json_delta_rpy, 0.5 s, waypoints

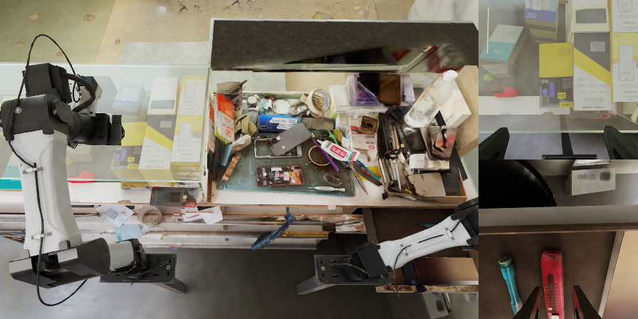R 104 -666 -59, -1 -3 -100, -100 2 1, 32. L 268 354 299, 46 -1 -89, 0 -100 1, 92. Camera -118 25 887, 47 0 -88, 1 -100 1

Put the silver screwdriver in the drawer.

{"right": {"position": {"x": 15.4, "y": 86.8, "z": 81.4}, "rotation": {"roll": -0.8, "pitch": -0.4, "yaw": 0.0}, "grip": 0.36}, "left": {"position": {"x": 0.1, "y": 0.0, "z": 0.2}}}
